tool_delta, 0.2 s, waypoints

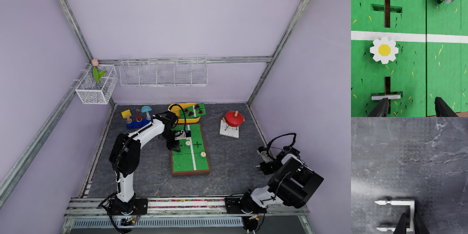R 513 864 312, -6 96 26, 98 1 20, 8. L 12 783 415, 45 89 -13, 6 -17 -98, 55. Camera 877, -1 77 64, 100 1 0

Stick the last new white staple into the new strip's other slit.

R499500500499499500492 L494500509500500500501
